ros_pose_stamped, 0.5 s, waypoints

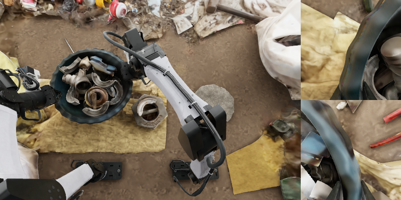R 397 84 126, 13 43 -90, 27 -88 -38, 27. L 301 362 145, 41 -6 -91, 35 -91 22, 27. Camera 141 -2 710, 25 -2 -97, 0 -100 2
right_pose: {position: {x: 0.3972, y: 0.0839, z: 0.1260}, orientation: {x: -0.966, y: -0.121, z: -0.094, w: 0.209}}
right_gripper: {position: 0.0269}
left_pose: {position: {x: 0.3007, y: 0.3622, z: 0.1455}, orientation: {x: 0.957, y: 0.197, z: 0.201, w: 0.072}}
left_gripper: {position: 0.0268}

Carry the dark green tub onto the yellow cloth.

right_pose: {position: {x: 0.4041, y: 0.0739, z: 0.1038}, orientation: {x: -0.964, y: -0.128, z: -0.119, w: 0.198}}
right_gripper: {position: 0.0000}
left_pose: {position: {x: 0.3103, y: 0.3579, z: 0.1269}, orientation: {x: 0.955, y: 0.170, z: 0.234, w: 0.065}}
left_gripper: {position: 0.0000}
